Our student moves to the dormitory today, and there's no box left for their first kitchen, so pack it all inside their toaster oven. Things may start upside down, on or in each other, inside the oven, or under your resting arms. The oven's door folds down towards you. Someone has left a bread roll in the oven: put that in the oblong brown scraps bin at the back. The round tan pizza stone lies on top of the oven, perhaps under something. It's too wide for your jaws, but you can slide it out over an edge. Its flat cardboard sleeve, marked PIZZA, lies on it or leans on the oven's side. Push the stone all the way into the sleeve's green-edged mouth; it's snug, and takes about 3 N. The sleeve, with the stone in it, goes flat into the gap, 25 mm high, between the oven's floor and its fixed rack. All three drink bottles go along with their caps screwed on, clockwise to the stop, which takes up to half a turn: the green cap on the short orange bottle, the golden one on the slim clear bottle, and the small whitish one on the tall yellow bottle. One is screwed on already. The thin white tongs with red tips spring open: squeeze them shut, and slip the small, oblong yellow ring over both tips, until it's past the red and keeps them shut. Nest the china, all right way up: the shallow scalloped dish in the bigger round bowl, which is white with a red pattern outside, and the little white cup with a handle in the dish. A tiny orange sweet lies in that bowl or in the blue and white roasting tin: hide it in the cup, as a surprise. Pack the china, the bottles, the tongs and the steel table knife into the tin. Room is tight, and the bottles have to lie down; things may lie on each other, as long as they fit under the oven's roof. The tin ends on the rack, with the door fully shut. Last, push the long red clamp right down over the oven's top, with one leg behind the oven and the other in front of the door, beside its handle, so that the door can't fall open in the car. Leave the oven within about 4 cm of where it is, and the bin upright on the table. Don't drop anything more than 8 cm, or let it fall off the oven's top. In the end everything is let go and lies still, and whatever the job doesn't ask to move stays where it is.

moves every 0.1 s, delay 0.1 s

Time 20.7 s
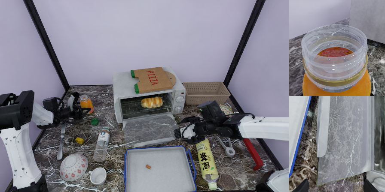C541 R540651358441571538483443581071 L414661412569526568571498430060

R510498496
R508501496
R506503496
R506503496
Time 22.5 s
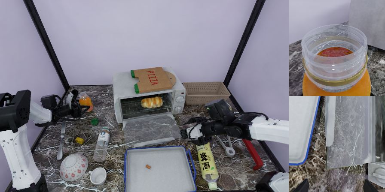C541 R547646353443574536483447583071 L414652411568525568571499429060

R502454518510506498500 L495479501495494504490
R492469526513510495500 L493492503493492507490
R484482532514513492500 L493499504493491510490
R470492537516516490500 L493505504492490513490
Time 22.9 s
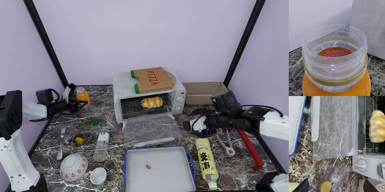C541 R547637357447572545485440578071 L413646410564530571575499433060

R460494545518519490500 L492507504493489515490
R454490552522522492511 L491507504493489517490
R452485554525524494511 L489508503492488519490
R453482554526525495507 L488510502491488521490
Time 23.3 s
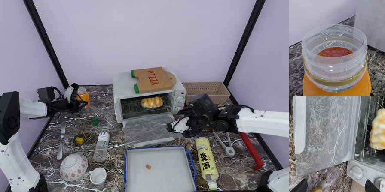C541 R534643365463573557482434573082 L412647409553543573580505440060

R455481552525525496500 L487509502491488522490
R455480549524524498500 L486507502490489524490
R456480546523523499500 L485507502490489526490
R458482542521520502500 L485505501489490527490
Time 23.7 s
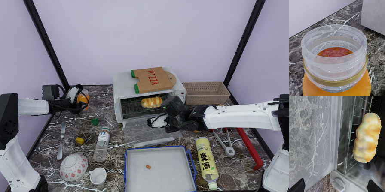C541 R519644378480564574486423562082 L411650408537558572583515446060

R461484538518517504500 L485506499488490528490
R474489535514513504500 L484506498487491529490
R484492533511511504500 L483505497486492529490
R492491524509508504500 L483505496485493530490
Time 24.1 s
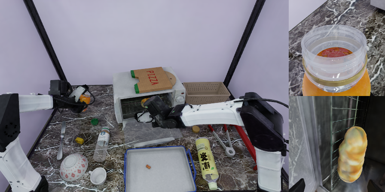C541 R510645387487557582490418556082 L410651407517572567581529448060

R495489518508507504500 L483507495484494530490
R497487513507506504500 L483511494481495530490
R497486512507505504500 L483517492479496530490
R496487511507505504500 L482520490477497531490
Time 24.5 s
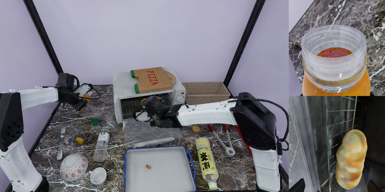C541 R509645388488556582491417555082 L409648407497581559573542447060

R496487511507505504500 L482518488476498532490
R497489509506505503500 L483515489476499532490
R498493506504503502500 L483512490476500532490
R500497503 L486514495479501530490
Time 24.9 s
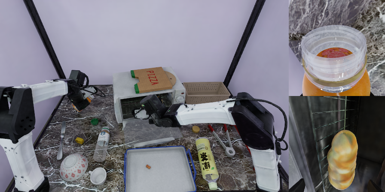C541 R508642391490551586495414550082 L407650407476586544562549438060

L489516500481501528490
L490523499484501522490
R500502499 L491527497487501518490
R500503499 L489527493490500513490
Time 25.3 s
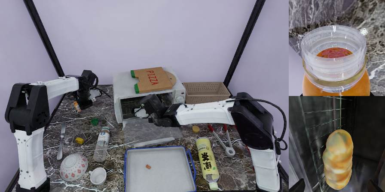C541 R508642392490549586496413549082 L408655408462586534551550431060

R500502499 L490523495493500510490
R500502499 L491521495494500508490
R500502499 L492522494494500507490
R500502499 L492521494493500507490
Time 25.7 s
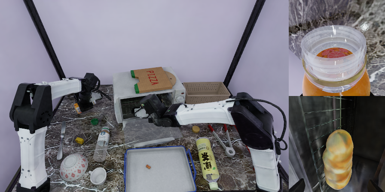C541 R508642392490550586496413549082 L407657408459585533550551430060

R500502499 L493519494494500507490
R500502499 L493517495494500507490
R500502499 L493514495495500506490
R500502499 L493514495495500506490
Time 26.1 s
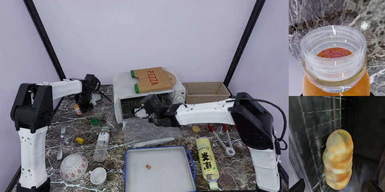C541 R508642392490550586496413549082 L407659407459585532550550429060

R500502499 L493514495495500506490
R500502499 L494513495495500506520
R500502499 L496509496496500504520
R500502499 L498504497498500503519
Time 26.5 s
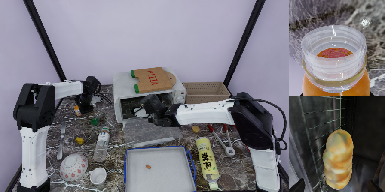C541 R508642391490550586496413549082 L405662407455585529547550427078

L499499498
L500499498
L500499498
hold
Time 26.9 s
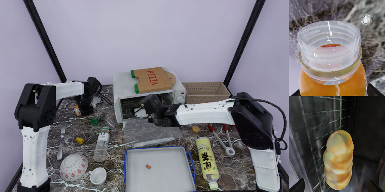C541 R508642391490550586496413550082 L405662407454584529547550427079

hold
hold
hold
hold
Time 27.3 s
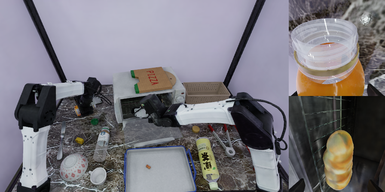C541 R508642391490550586496413550082 L405662406454584528546550427079

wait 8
R498505507499497501500 L502491493498500499500
R496508515499493502500 L503482485497500500500
R497512521500493501500 L508470479497500499500
R497513525501493499500 L512457477
R495506519502494500500 L511459482
